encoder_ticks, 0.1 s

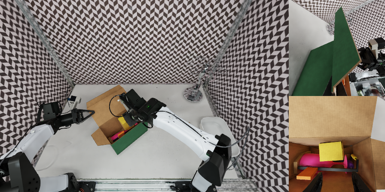R joints 50 99 97 -54 5 8, 298 21 222, 42 36 -83, 65 -76 -1, 50. L joints 16 79 48 -16 79 -16, 321 230 216, 40 -91 -14, -36 -29 89, 4. Camera -42 -53 797, 64 0 -77, 0 -100 -1
2615,3170,3150,1431,2110,2137,50,2235,2952,2598,1868,2947,1867,4

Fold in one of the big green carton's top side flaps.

2620,3125,3134,1452,2122,2135,50,2235,2952,2598,1868,2947,1867,0
